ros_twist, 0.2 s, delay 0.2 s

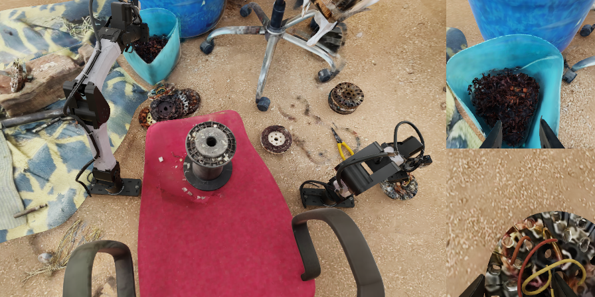R 103 -691 66, 1 -62 -79, -100 -8 4, 59. L 576 347 293, 83 -7 -55, -8 -100 1, 34. Camera -294 -22 1043, 43 2 -90, 5 -100 0

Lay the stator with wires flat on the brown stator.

right_twist: {linear: {x: 0.010, y: 0.008, z: 0.014}, angular: {x: 0.00, y: 0.00, z: 0.05}}
right_gripper: {position: 0.019}
left_twist: {linear: {x: 0.000, y: 0.000, z: 0.000}, angular: {x: 0.00, y: 0.00, z: 0.00}}
left_gripper: {position: 0.034}
